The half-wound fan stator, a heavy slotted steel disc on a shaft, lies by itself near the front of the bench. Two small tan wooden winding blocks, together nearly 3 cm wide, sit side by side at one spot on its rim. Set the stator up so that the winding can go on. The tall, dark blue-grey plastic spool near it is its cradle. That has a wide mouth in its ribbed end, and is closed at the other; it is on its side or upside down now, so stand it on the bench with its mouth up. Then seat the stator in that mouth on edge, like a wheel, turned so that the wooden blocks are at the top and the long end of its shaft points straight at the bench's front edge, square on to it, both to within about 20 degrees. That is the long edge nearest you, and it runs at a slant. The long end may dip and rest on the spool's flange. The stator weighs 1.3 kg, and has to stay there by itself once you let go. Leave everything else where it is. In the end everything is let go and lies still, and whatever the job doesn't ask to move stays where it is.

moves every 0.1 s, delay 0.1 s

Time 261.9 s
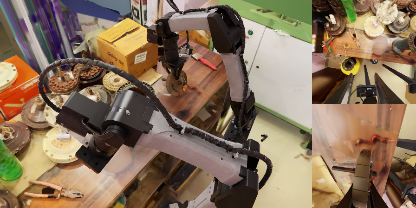C548 R521695460517597485571478433022 L463641335464589526551495586047

R498498502506499506482
R500496500506499505482
R500489501506498507482
R500481502505497508490
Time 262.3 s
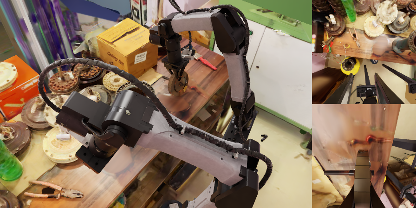C548 R523695458515598487572480433019 L463641335464589526551495586047

R499476502507494513490
R498472501508490519490
R498472501510487524490
R496473502511486527490
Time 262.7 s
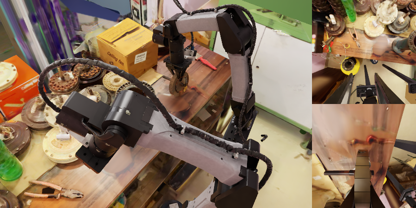C548 R525695457506599490576489436019 L463641335464589526551495586047

R494473503512485528490
R490473504513484530490
R486474505513483531490
R483474506514483532490
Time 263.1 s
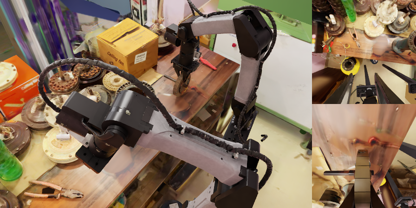C548 R528694456491599495582504443019 L463641335464589526551495586047

R480476507514483533490
R478478507514482535490
R475479508515481536490
R472481509515481537490
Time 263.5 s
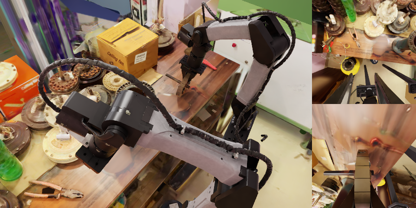C548 R532694455473596499585523452019 L463641335464589526551495586047

R470483509516480537490
R468484510517479538490
R468486509517478538490
R471488509517479537490
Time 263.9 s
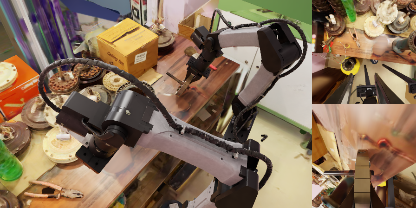C548 R532695454448585501579549464019 L463641335464589526551495586047

R475489507517479535490
R479490506518480534490
R481493504518480532490
R500500500500500500490
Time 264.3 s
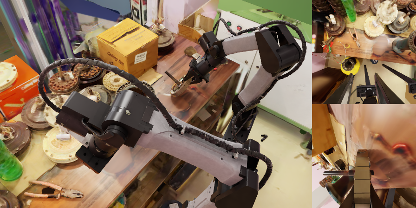C548 R530697455434575500572564473019 L463641335464589526551495586047

R500500500500500500490
R501496501500503492490
R504498501500503495490
R504498501500502497490
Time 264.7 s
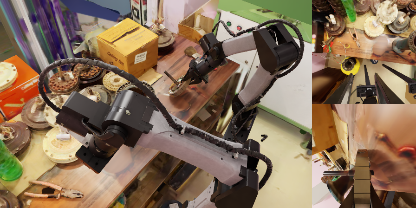C548 R529698455430572499570567476019 L463641335464589526551495586047

R504498501500502497490
R505497501501501499490
R507497501503500502490
R509498500506497507490
R511499500508495512490
R511501501511493515490
R509501502512491517490
